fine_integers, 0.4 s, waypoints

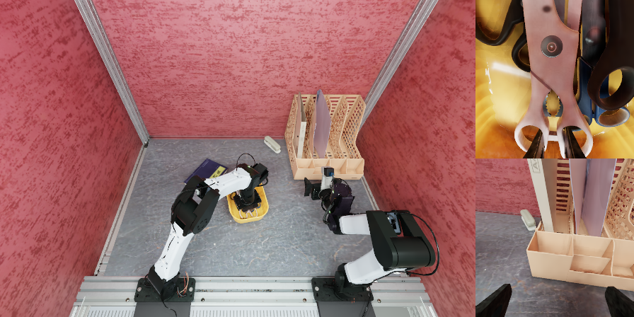R 394 -283 120, 96 9 -28, 11 -99 3, 92. L 294 13 27, -9 -6 -99, 36 -93 2, 21. Camera -124 65 892, 63 -1 -78, 0 -100 1
39403,-28278,11956,-24799,-1636,-18611,9217,29382,1276,2681,30416,5633,-1592,2127

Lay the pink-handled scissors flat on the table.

39405,-28278,11961,-24798,-1635,-18614,9217,29398,1618,10590,31210,5733,-1701,0
